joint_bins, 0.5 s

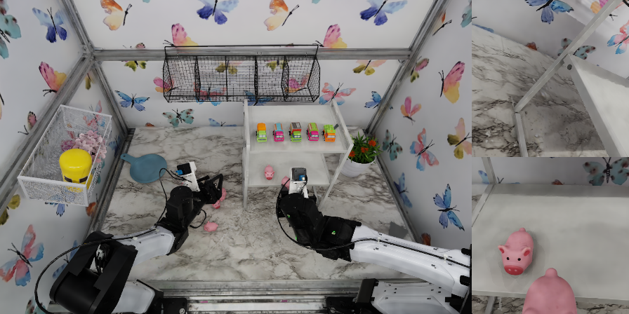R joints 59 69 46 -9 49 26, 281 -94 231, 93 7 -36, 7 -100 -1, 26. L joints -26 79 23 46 1 -36, 354 134 177, 88 -45 -17, -28 -77 58, 54. Camera -126 68 872, 63 -1 -77, -1 -100 1

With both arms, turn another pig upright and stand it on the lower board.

123 124 111 136 135 115 61 175 147 140 97 175 203 158
